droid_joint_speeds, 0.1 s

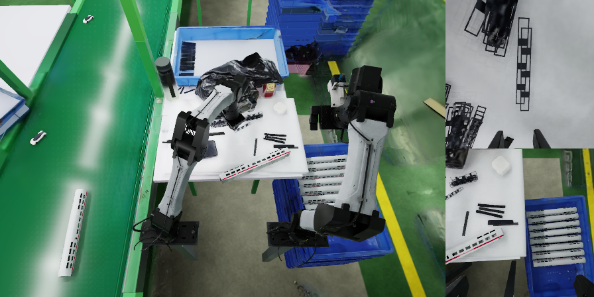R joints -13 76 98 -83 -6 -12, 273 -280 312, 50 -1 -87, 0 -100 2, 95. L joints -27 137 123 -72 3 28, 427 -1 60, 5 -9 -99, -83 -56 0, 27. Camera -172 25 921, 49 2 -87, 1 -100 -1

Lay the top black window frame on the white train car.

[0.00, 0.00, 0.00, 0.00, 0.00, 0.00, 0.00, -0.04, 0.04, -0.09, 0.13, 0.00, -0.04, 0.73]
